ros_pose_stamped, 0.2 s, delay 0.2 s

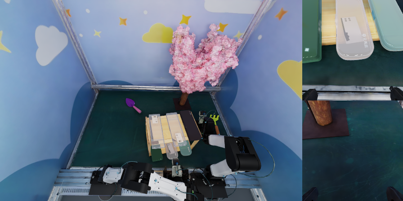R 376 -317 69, 83 -7 -55, -6 -100 4, 92. L 45 -94 73, 77 -1 -63, 5 -100 7, 92. Camera -123 57 899, 64 -1 -77, 1 -100 2
right_pose: {position: {x: 0.3761, y: -0.3167, z: 0.0691}, orientation: {x: 0.880, y: -0.017, z: 0.474, w: 0.030}}
right_gripper: {position: 0.0920}
left_pose: {position: {x: 0.0454, y: -0.0942, z: 0.0734}, orientation: {x: 0.903, y: 0.037, z: 0.427, w: 0.023}}
left_gripper: {position: 0.0920}

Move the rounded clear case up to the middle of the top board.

left_pose: {position: {x: 0.0533, y: -0.0965, z: 0.0754}, orientation: {x: 0.899, y: 0.026, z: 0.437, w: -0.015}}
